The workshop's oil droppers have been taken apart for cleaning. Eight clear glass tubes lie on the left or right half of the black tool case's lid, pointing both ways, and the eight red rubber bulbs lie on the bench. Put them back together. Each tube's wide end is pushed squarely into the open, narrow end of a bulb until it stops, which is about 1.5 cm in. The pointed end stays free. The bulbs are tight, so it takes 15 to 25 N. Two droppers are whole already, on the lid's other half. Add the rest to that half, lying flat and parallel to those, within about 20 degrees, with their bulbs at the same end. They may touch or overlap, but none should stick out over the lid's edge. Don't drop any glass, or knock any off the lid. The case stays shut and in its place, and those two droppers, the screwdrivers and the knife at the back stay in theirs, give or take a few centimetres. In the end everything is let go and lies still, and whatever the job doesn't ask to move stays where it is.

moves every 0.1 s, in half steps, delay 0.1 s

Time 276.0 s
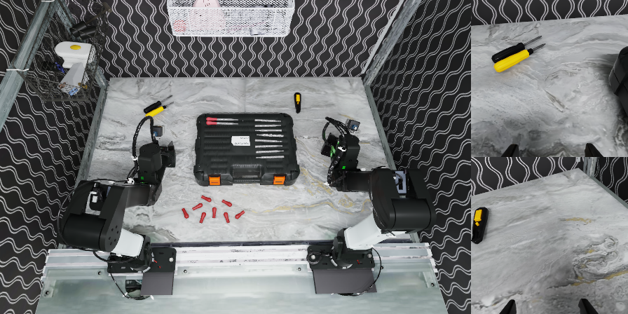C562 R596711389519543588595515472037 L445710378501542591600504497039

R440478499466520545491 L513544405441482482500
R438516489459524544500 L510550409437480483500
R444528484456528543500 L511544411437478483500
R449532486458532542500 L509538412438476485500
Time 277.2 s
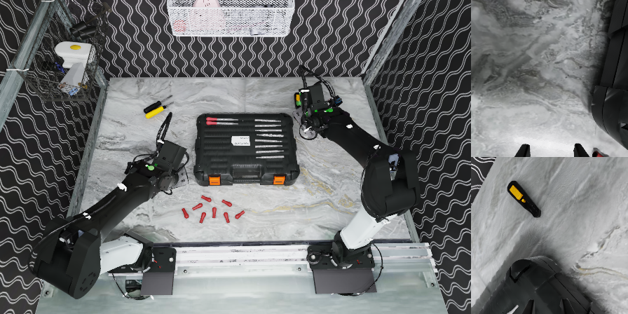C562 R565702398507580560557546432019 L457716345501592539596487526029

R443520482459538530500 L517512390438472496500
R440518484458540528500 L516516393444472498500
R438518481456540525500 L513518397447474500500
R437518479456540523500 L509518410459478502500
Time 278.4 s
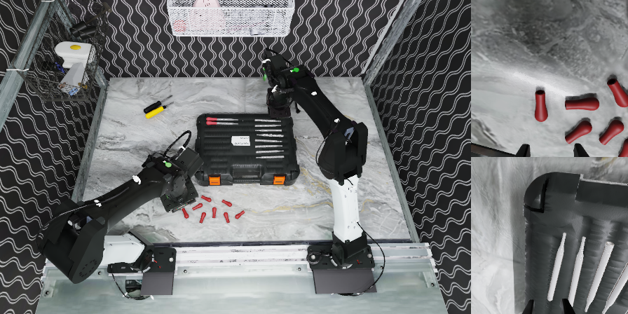C562 R539702404496596529508529405019 L464720324503600503588496547029

R496516473481508498500 L487504482492498506500
R492512477483506497500 L493502490495500503500
R487512482484506499500 L497502495
R488514479483506497500
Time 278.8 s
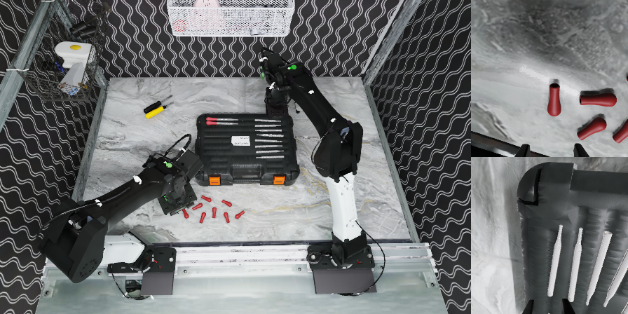C562 R537702404495596526504526404019 L463721321500600499588500547029

R494516474485504496500
R502514475487502495500
R505514473487502495500
R506514475487500495500
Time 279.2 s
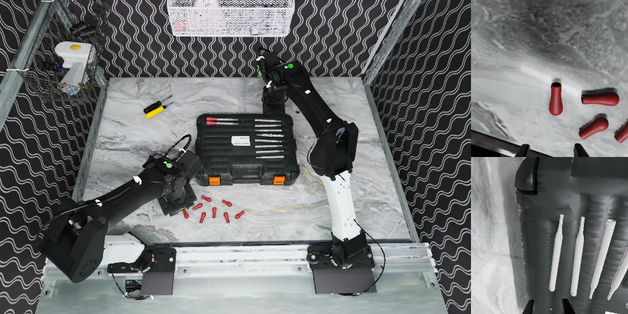C562 R535702404494597524503524403019 L463721321500600499588500547029

R507514477489500494500
R505512478489500494500
R505512482491500495500
R503510488492500497500
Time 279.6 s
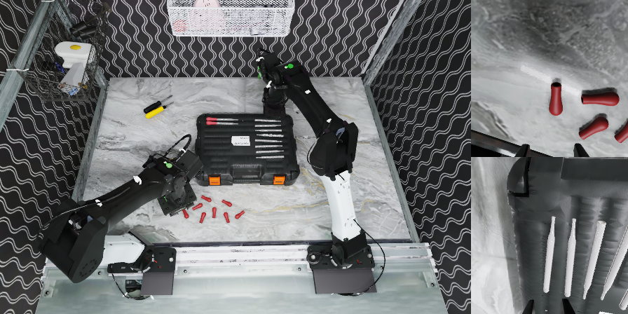C562 R536703402495598521503522402019 L463721321500600499588500547029

R502506495
R501504497
hold
R499496503
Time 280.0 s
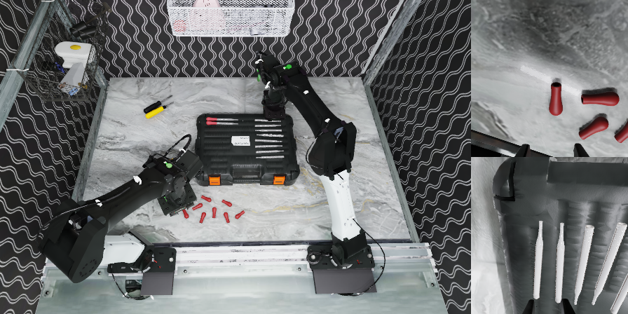C562 R536705400497598518503518402019 L463721321500600499588500547029

R499496503
R499496503
R499496503
R499496503
R499496503
R499496503
R499496503
R503502501499500498500 L503508496
R505510497 L508516494
R507524492494500496500 L509530491
R512538488489500494500 L511540495
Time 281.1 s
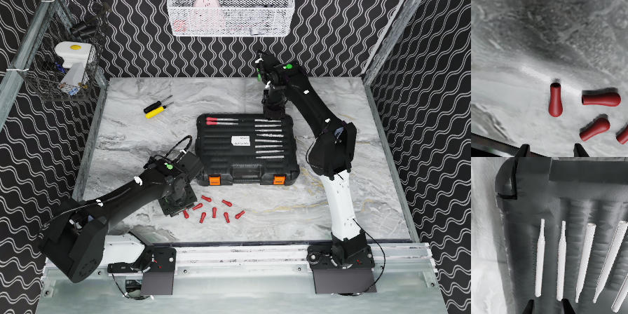C562 R536705400497598518503518402019 L463722320500600499589500546029

R510534493491500495500 L508540498
R508538494493500494500 L509534505
R508546494493500494500 L509530509504496498500
R507546497494500496500 L508530507504496498500
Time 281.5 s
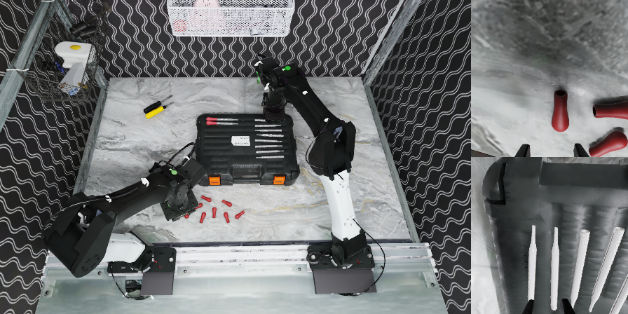C562 R536708399498599515503515401019 L463728319499600497589502546029

R505536502 L507524506
R504528505 L505520506
R505526502 L505516506
R506526499 L504514505
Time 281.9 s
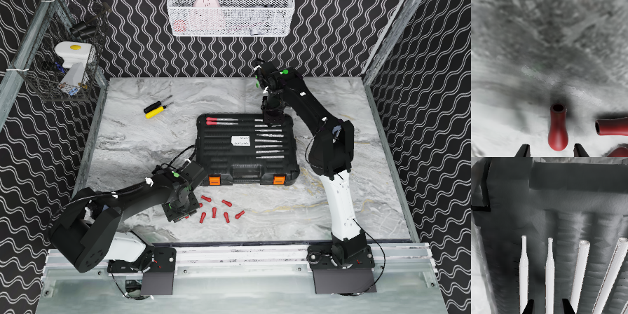C562 R536712399499599514503514401019 L464732319500600498589501546029

R506522499 L504514503
R505518502 L504514503
R507518501 L501516502
R506520499 L501516502
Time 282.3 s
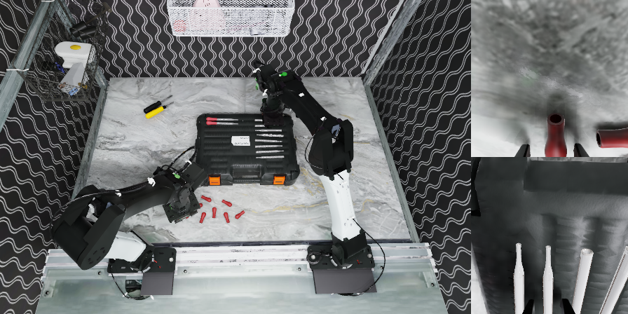C562 R536714399499599514503514401019 L464735319500600498589501546029

R506516499 L502510504
R506510499 L502506504
R508510498 L502506504
R508510498 L502506504
R508510498 L502506504
R507510497 L502506504
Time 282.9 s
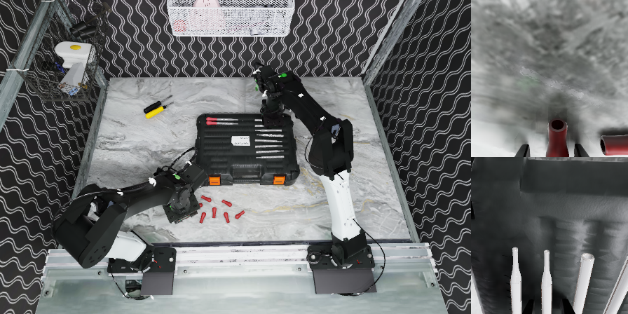C562 R536715399499599514503514401019 L464735319500600498589501546029

R505510497 L502506504
R504510498 L502506504
R504510498 L502506504
R504510498 L502506504
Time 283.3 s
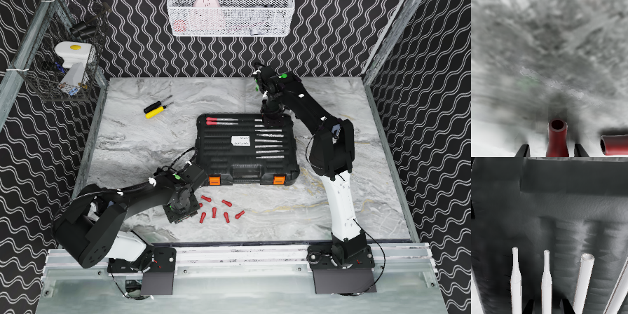C562 R536715399498599514503514401019 L464735319500600498589501546029

R501510497 L502506504
R501510497 L502506504
R501510497 L502506504
R504510498 L502506504
R502508499 L502506504
R501508497 L502506504
R501510497 L502506504
R501504497497500499494 L504502500502498499491
R502500499499500498494 L508500498502498499491
R502502499499500498492 L505500496500496500486
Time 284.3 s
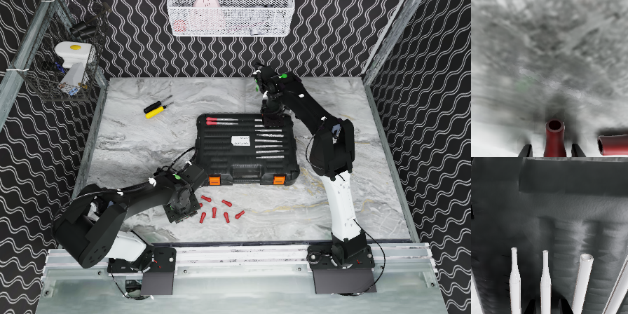C562 R536715399498599514503514401015 L464735320501600499589500546023

R503502501499500498495 L502500495500496500490
L501500497500496500495
hold
R501500502499500498493 L499500498501496502488
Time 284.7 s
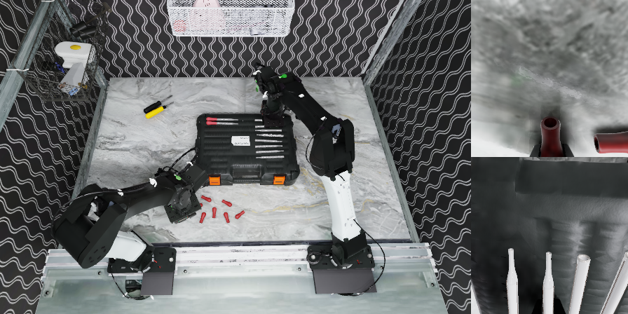C562 R537715398498599514504514401007 L465736319501600499589500546012

R501500502499500498493 L499500498501498502488
R501500502499500498495 L498500496499498503491
R501500502502500499495 L499500498498498501491
R501500502502500499495 L499500498498498501491
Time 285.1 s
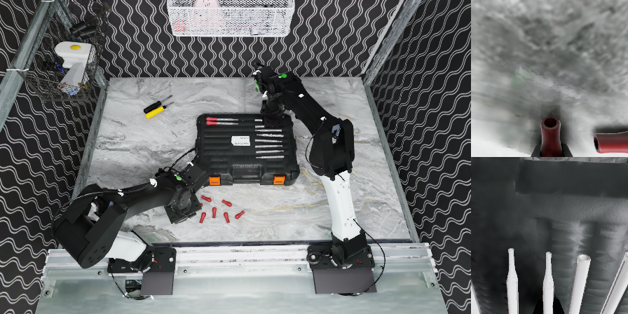C562 R537715398499599513504513401006 L465736319501600500588500547010

R501484502 L499490498
R501466502504500500495 L499480498
R499448503504492505495 L499458498
R500430500506484508495 L501438502
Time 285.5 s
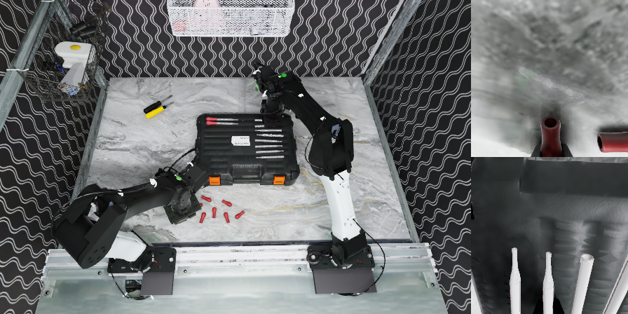C562 R536715399499599513504513401006 L465735319500600499588500547010

R492428497505470515495 L507416506503504492491
R488434493500460520495 L504408503502508486491
R480438490500452524495 L505404502500512480491
R473438490504450527495 L507404506497516479491
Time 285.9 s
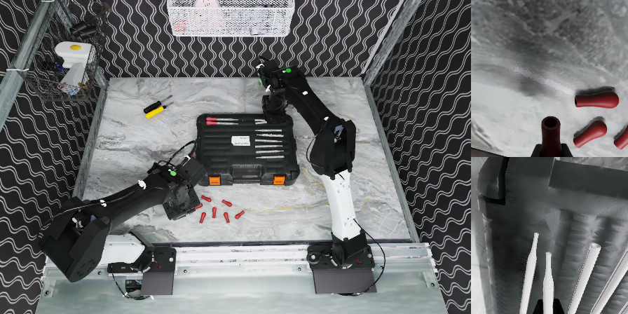C562 R536709400493599514516515402006 L466724320505600501588495547010

R474454488504458522495 L509426505497516484491
R473456489504458522495 L522434514497518479491
R469454490507456525495 L533436524500520476491
R472454493508464523495 L532444527501516478491
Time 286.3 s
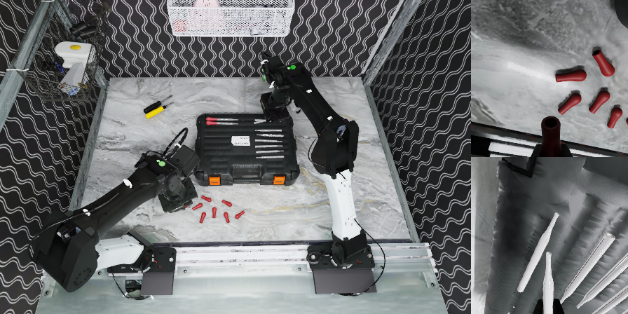C562 R534707399482598510535516408006 L468713322514599500590487542010

R471454496509462524495 L545454539503520474491
R468452497513458527495 L552464544504520471491
R462452498517452532495 L563466559506522466491
R461452501521448535495 L573464570513522461491
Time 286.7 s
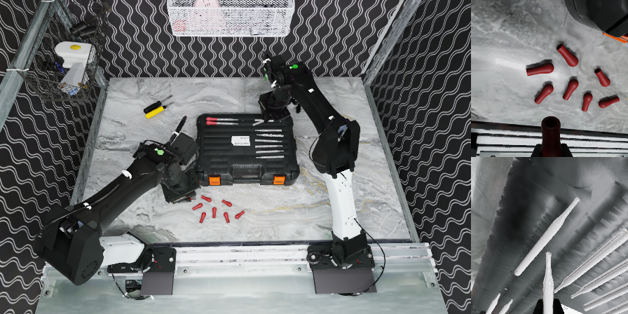C562 R531707398474596507550519415006 L473708326524597498591478536010

R458454500521448536495 L580462575515522457491
R456446501526448536495 L580460577517522457491
R455440503529448539495 L582458581519522456491
R454436502531448538495 L583456583521522455491
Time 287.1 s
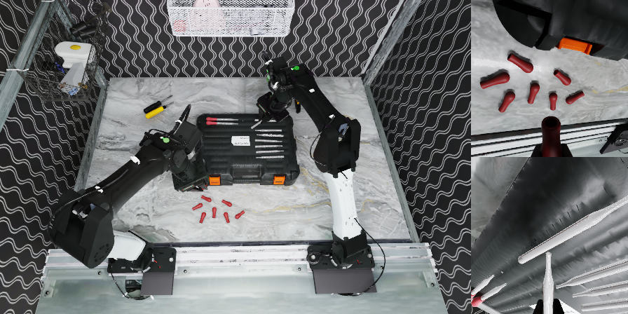C562 R528708398462592502565528429006 L483705334539592496589464529010

R454428502535448541495 L585458586523522454491
R456424501535450541495 L585460588524522453491
R465426501530462535495 L564464570522516463491
R463422502531464534495 L564464571522514463491
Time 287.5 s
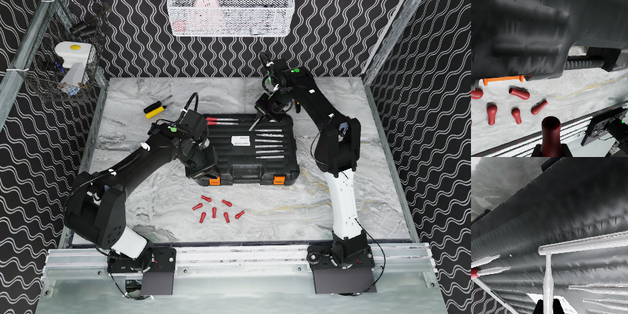C562 R523708398450586498574542448006 L493704344554584496583448520010

R462424500534462535495 L567460577522514463491
R467428500531468532495 L561462573521512466491
R463428497532466536495 L561466578522512467491
R460426499536464538495 L561468578522512467491
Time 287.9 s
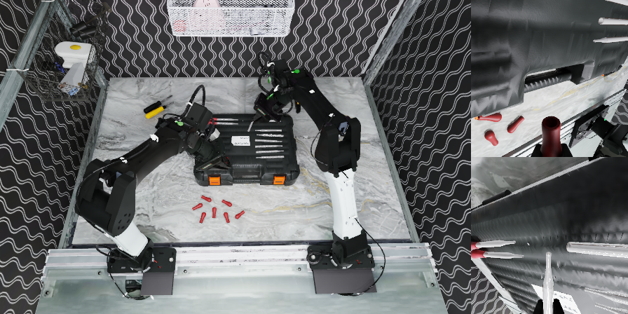C562 R520708397443582497577552462006 L500703351563578497577438515010

R467426500531470534495 L550468569520510473491
R462422500534470535495 L546472569520510473491
R461420501537470536495 L540470565519510475491
R466424498533474533495 L534470559518508478491
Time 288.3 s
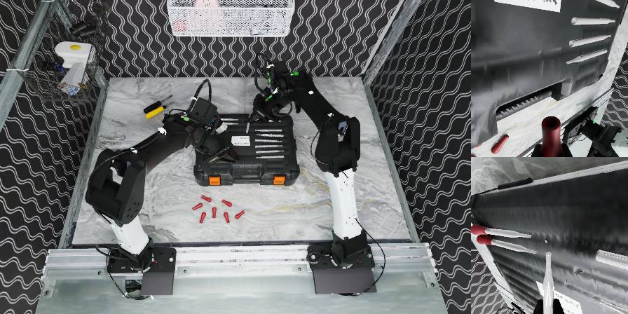C562 R517708397436577495575561476006 L507703357569572497572432511010

R467432496531476532495 L527476558517508481491
R468434497531478532495 L521478554517506483491
R471430498529482528495 L517478551516506486491
R471430498525488526495 L513482547516504486491
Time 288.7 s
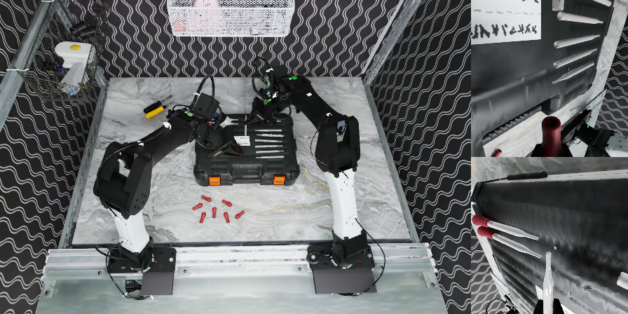C562 R515711396431572492572569488006 L510703364573568497568428509010

R471428500524492522495 L512482539515504489491
R471430498520492519495 L509482538515504489491
R471426498518492520495 L510482535513504490491
R472424498517494518495 L510482535515504489491
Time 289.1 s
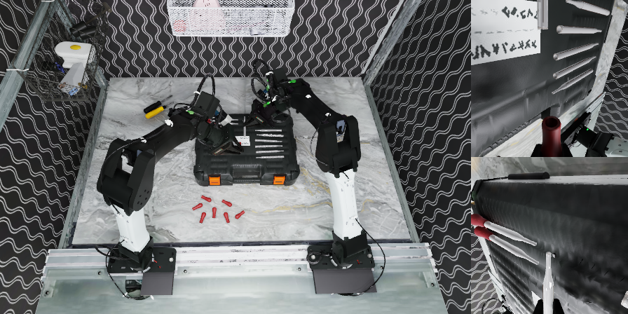C562 R514712396429570493571570492006 L511704366573568498568427508010

R476424496516494519495 L509484533515504489491
R479426497515494517495 L509488533513504490491
R480424496515494517495 L509492533513504490491
R480422496515494517495 L508490532513504490491
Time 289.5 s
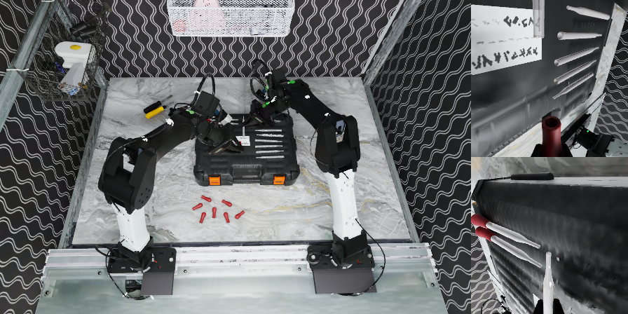C562 R513712397428570494570571493006 L511705367574568498568427508010

R483428497514496516495 L509484529513504490491
R488444497510496511495 L508478527515506489491
R493472499505498506495 L507478525513506490491
L507480525513504490491
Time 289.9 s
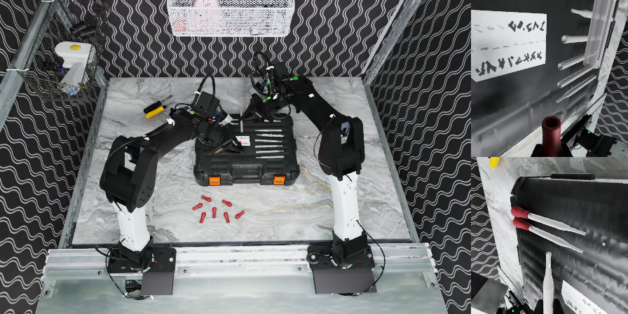C562 R510702396424565496565576499006 L511706368574568498567427508010

R501508502 L507480525513504490491
R501510502 L506482522512504492491
R501510502 L505486515508502494491
R501508502 L504492509505502497491
